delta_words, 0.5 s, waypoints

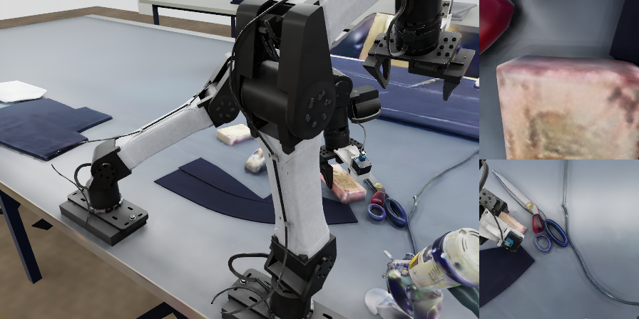R 284 209 603, 31 87 38, 78 -1 -63, 95. L 247 513 795, 19 98 -11, -94 15 -29, 61. Camera 535, 0 50 87, 100 0 0

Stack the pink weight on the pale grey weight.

R right 0 L right 20 up 64 away 2 tipaway 1 tipright 8 close 41
